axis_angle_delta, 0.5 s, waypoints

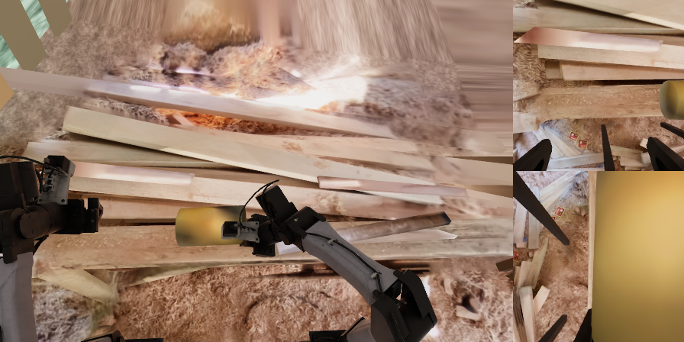R 256 -19 126, 2 58 -81, 100 -1 2, 10. L 279 341 315, 49 -1 -87, -2 -100 0, 92. Camera 8 5 979, 48 -7 -88, -4 -100 6

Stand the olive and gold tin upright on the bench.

right position: 2.8 -2.2 1.9; rotation: -0.69 -0.41 0.59 26.9; gripper: 0.0
left position: 0.0 0.0 0.0
